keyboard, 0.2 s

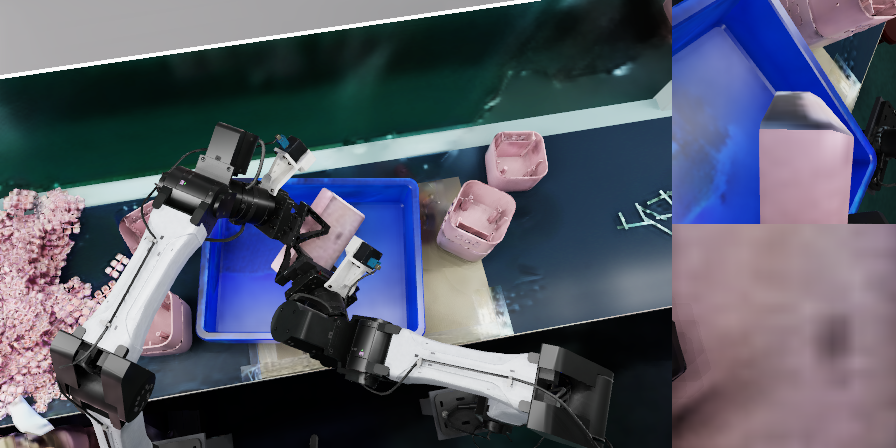R -41 877 231, -24 47 85, 65 73 -22, 86. L -43 842 285, 74 67 0, 55 -61 -56, 77. Camera 1051, 0 95 31, 100 0 0

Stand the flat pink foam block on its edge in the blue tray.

R> x40 L> d3 f4 s1 x1
